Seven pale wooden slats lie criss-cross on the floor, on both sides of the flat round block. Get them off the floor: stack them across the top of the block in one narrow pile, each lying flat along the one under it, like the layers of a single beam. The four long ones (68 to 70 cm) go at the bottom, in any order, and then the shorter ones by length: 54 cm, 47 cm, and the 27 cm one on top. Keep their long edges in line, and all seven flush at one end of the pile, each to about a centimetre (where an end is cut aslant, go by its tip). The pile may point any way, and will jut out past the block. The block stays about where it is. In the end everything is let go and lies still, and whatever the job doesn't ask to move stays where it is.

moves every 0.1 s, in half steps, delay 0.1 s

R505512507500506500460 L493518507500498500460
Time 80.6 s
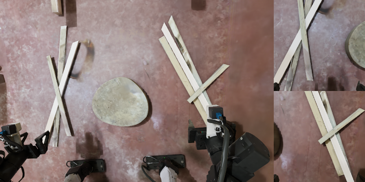C599 R536651221490588546599503514092 L375652201497588547599498510092

R509526513497514500460 L488534514501496502460
R521554529494530502479 L472572533501494504481
R528574539491544501500 L459594546499490506500
R536594551489558505500 L447614557496486505500
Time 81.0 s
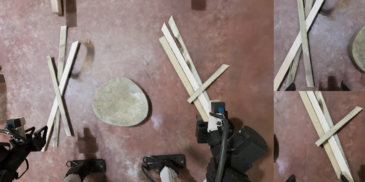C599 R539657225494589546600503507050 L373660206496588547599499511052

R545604559486566508500 L439624570493484505500
R553612568484572512500 L435630578488484504500
R555618574480574514500 L432628580487484502500
R557614577482574513500 L437610574488484501500
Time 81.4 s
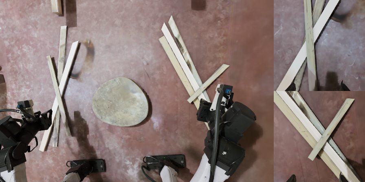C599 R547677237504592539596507474049 L363683222490589544598503517052

R559606583484574512500 L443594568490486503500
R558578584490566507500 L456562551494488502500
R554556582496560505500 L462530547501490504500
R541530564501546502500 L470494534508492504500
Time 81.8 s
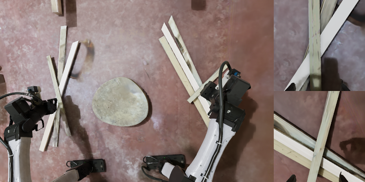C599 R554697249507597525582509444049 L357700229489593535598504521052

R530516550502534499500 L477480526511494505500
R518500532503522498500 L481478518508496504500
R510492520504514495500 L483480517508496504500
R505490514504508495500 L483480517507496503500
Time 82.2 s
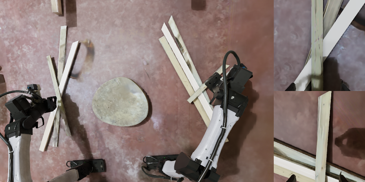C599 R558700253508597523574510433049 L356700231488593536597504522052

R502488513504504495500 L484482516507496503500
R502488513504502495500 L489486513506496501500
R502488513 L495494506
R504490512 L496498505
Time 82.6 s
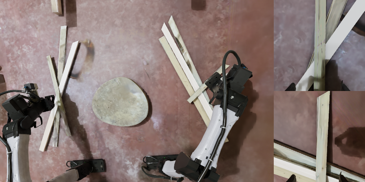C599 R558700253509597523573509432049 L354698232486592538597504524052

R504494509
R503498505
hold
hold
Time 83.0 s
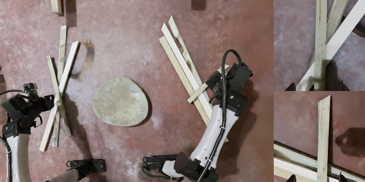C599 R558699254511596524573509432049 L354698233486591538597504525052

hold
hold
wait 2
R500522500495500503493 L499522498494500499494
R499542498491500504493 L499542498490500497494
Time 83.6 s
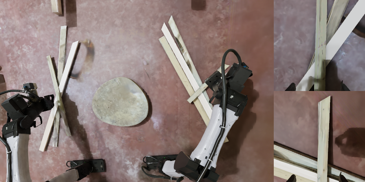C599 R558699255511596524573509432047 L354698233486591538597504525050

R495580493481500508500 L500578493480500492500
R493606490477500512500 L502602486473500490500
R492598486478500511500 L503594483474500491500
R492578486483500510500 L506574484480500492500
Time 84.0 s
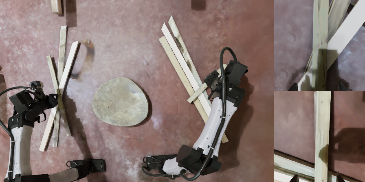C599 R558714254506599513572505431043 L354713232491596526597502525046

R494548487487500506500 L504546485488502496500
R494538487489500505500 L504536488490502497500
R496524491493500505500 L504524488492502499500
R497512492 L504520488493500497500
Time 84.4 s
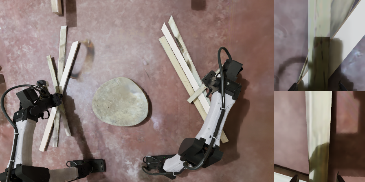C599 R557720253504600509572503431043 L354718231493597522597502524046

R498504494 L503512490
R498502494 L503508490
R498502494 L503508490
R498502494 L503508490
R498502494 L503508490
R498502494 L503508490
R498502494 L503508490
R498502494 L503508490
R498502494 L504508492
R498502494 L504508492
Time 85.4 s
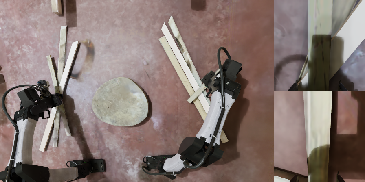C599 R557721253503600508572503431043 L354719231493597521597502525046

R497502495 L503504493
R497500495 L502502496
hold
hold
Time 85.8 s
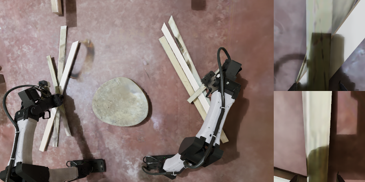C599 R557722252503600507572503431043 L354720230493598520597502525046

hold
hold
R500496500500500500466 L500500500498502501464
R500496500500500500466 L500500500500500500464
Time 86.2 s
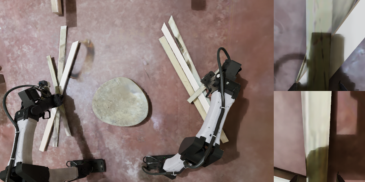C599 R557722252503600507572503431033 L354720230493598520597502525037

R501496502502500499485 L500500503501502502484
R502496503502500499486 L500498503501502502484
R501496502502500499486 L500500503501502502484
R501496502
R502480503503500498490 L499482506504500502490
R503464505507500495490 L497464507507500503490
R481440491513500494490 L531440505512512504490
R458418476517500490490 L564418504517524503490
R419424452522500487490 L616422498517540503490
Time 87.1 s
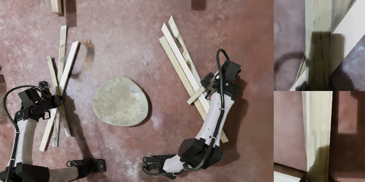C599 R555720249503600507572503431023 L356718229493598520597502523027

R389444437524502485490 L657438496514554500490
R369474416518502487490 L652496493508552497490
R371490408514506488490 L624540495504544495490
R378494408513508491490 L571558493498526494490
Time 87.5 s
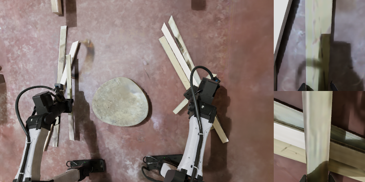C599 R532713235508598520575507434023 L379716227499597525600503495027

R380490411513512491490 L539560492494514495490
R382490414512512496490 L518550494491506494490
R381492415512514499490 L517538493491504494490
R405524432506514501490 L516516498497504495490
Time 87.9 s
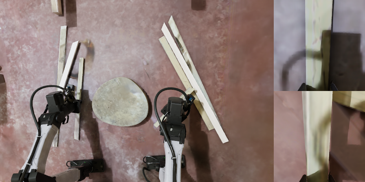C599 R512712220509597523576508436023 L382725226500598520600501491027

R426556447500516500490 L515502504499504496490
R468572466490516497490 L514502502499504496490
R494570475483514493490 L515502504501504494490
R510554486484512492490 L514502502499504496490
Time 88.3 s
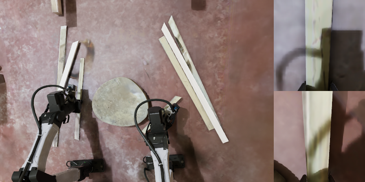C599 R500720211508597521574509433023 L382726225501598519600501491027

R507538490489506491490 L514502502499504496490
R508520497494504492490 L514502502
R506512501497502492490 L514500502
R505508504500502493490 L511500502
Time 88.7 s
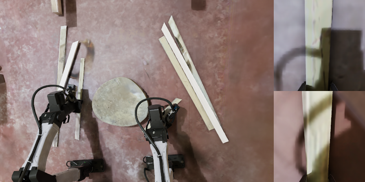C599 R500725208510598514572503431023 L383726225501598519600500490027

R505508504 L510498503
R504506502 L510498503
R504506502 L507498503
R504506502 L504498502
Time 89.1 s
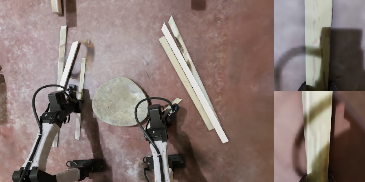C599 R500726209511598514572502430023 L383726225502598519599500489027

R501504502
hold
hold
hold
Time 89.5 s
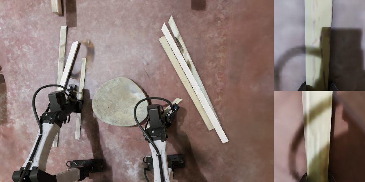C599 R501726209513598515571501430023 L384726225502598519599500489027

hold
hold
hold
hold
R500502500498500501526 L498500501503498500525
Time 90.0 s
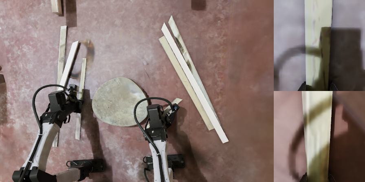C599 R501726209513598515571501430023 L384726225503598519599499488027

R501502502498500501526 L497500502503500500525
R502502499498498501517 L496500501501498502517
R501502494 L491500501
R503504493 L490500500
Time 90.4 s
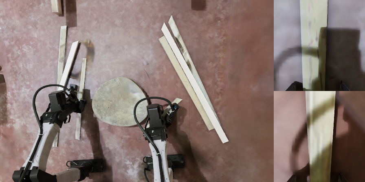C599 R500726210513598515571502430048 L385726226504598519599498488051

R501504494 L490500500
R498488501504498502500 L491480504505498504500
R496474508511498502500 L491462509511498505500
R500438524527494503500 L468420518523502508500
R506404543542490504500 L446378528534506513500
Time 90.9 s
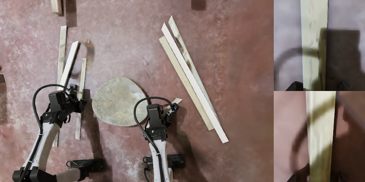C599 R500724210512598518572503431048 L385724226504598521599498488051

R528396564541472495507 L396368530533518518505
R551410574532458482507 L353378528526528523505
R562428584520444473500 L346406521517534524500
R564434587514434468500 L361426515512540523500
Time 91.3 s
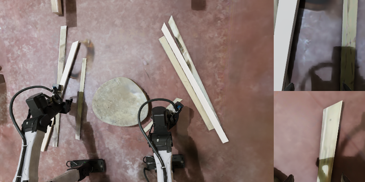C599 R507713219513593534581510443055 L364707230497594534598509484055

R565446584506430464500 L404450514506538518500
R562454581502426464500 L433472509502532513500
R562454584502426464500 L467484506500524507500
R563452585500426466500 L483486504502516503500
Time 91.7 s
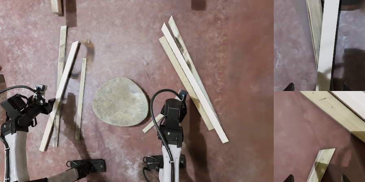C599 R518710229516592537594496467055 L352702232495593536595516472055

R560450585500424466500 L492486503503510500500
R562450584500424466500 L494488502503506500500
R561452582498424467500 L491488501
R561454582498426467500 L491488501
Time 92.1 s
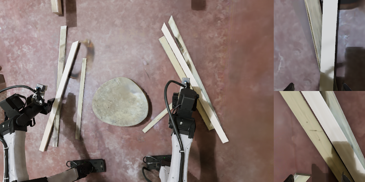C599 R530707241519590539598480500055 L351702232496593536593516468055

R555456574499432471500 L493490500
R546458565499436474500 L497494500
R534460552502448482500
R523462543502460486500
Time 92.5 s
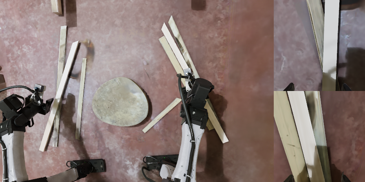C599 R539704251519590540589468531055 L350701232496593537593517467055

R511466529504474492500
R503468522508484497500
R502470516507490500500
R502470516508494501500
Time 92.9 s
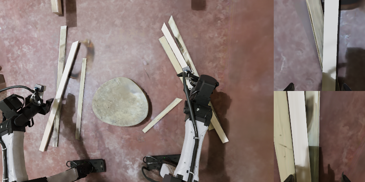C599 R541703254518590540583464543055 L351701232497593537593517467055

R502470516508496501500
R502470516510498503500
R502476513508498501500
R500484507
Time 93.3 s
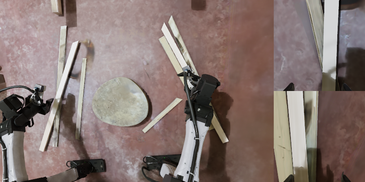C599 R541701255517589542583464543055 L351701232497593537593517467055

R500488503
R500490503
R501492502
R501492502
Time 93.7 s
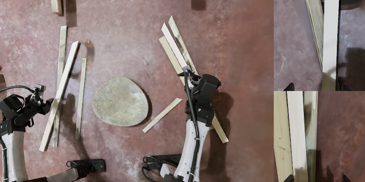C599 R541701256516589543583464543055 L351701232497593537593517467055

R501492502
R501492502
R501492502
R501492502
R501492502
R500492500
R500494500
R500494500
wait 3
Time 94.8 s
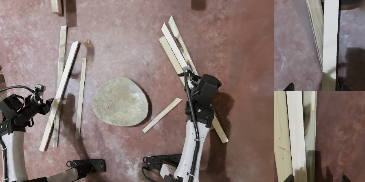C599 R541700256516588544582463543055 L351701232497593537593517467055

hold
R499520498494500502489
R499540498490500503489
R498574494482500506495
R496610491474502509500
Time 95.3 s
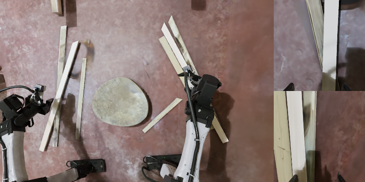C599 R541700256516588544582464543044 L351701232497593537593517467055

R495618486470502509500
R493606483471502508500
R494580485480502507500
R494564485483502504500
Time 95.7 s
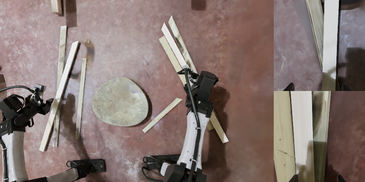C599 R541712255513593535584471546044 L351701232497593537593517467055

R494562485483500504500
R493566483482502506500
R493560483483502504500
R494550485486502505500
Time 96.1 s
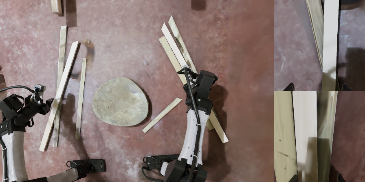C599 R540716255512594532584473547044 L351701232497593537593517467055

R495542486488502504500
R495540486488502504500
R495540486488502504500
R495540486488502504500
R496534488490502503500
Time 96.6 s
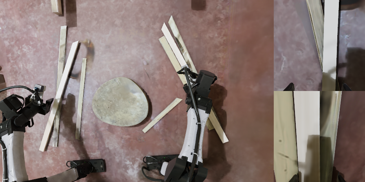C599 R540718254512595530584474548044 L351701232496593537593517467055

R496520491494500502500
R497510492
R498506494
R498506494
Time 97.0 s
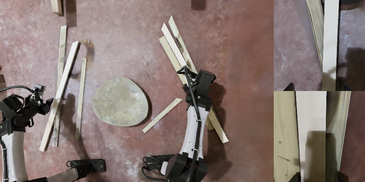C599 R540721254511595528584476548044 L351701232496593537593517467055

R497506495
R498506494
R498506494
R498506494
R498504497
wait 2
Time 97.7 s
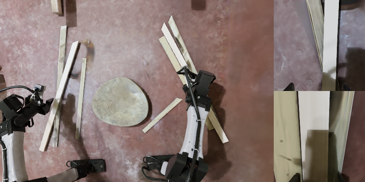C599 R540722253511596527584477548044 L351701232496593537593517467055

hold
R500500500500500500470
R500500500500500500470
R501500502500500500485
R501500502500500500485
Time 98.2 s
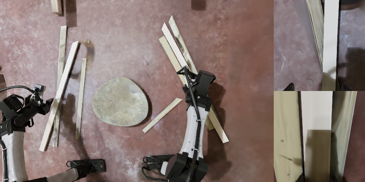C599 R540722253510596527584477548030 L351701232496593537593517467055

R501498502500500500485
R501480504503500498490
R502460506506500498490
R488418514513502498490
R473372521520504498490
R423362540521508502490
R374362568523512508490
R338378576523518518490
